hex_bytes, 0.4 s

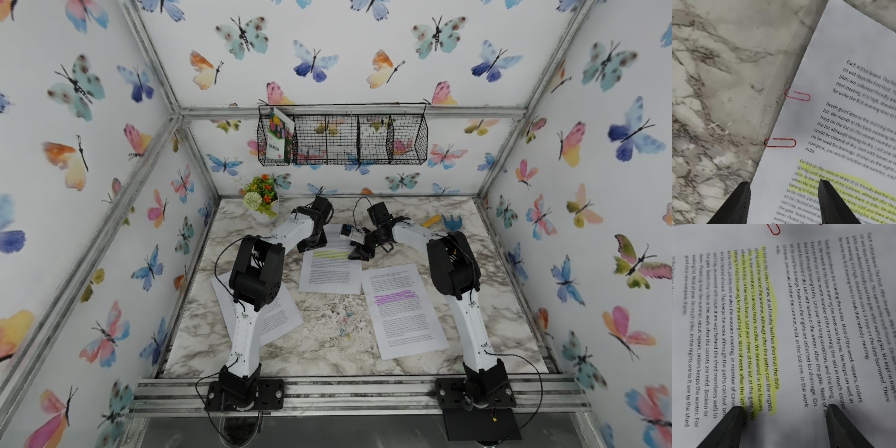R 62 874 582, -63 77 11, 17 0 99, 60. L -94 835 578, -13 94 31, 95 3 32, 48. Camera 890, 0 78 63, 100 0 0

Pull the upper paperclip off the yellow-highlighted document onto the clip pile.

8008008008008008005F386D7D48F58108027D27B1
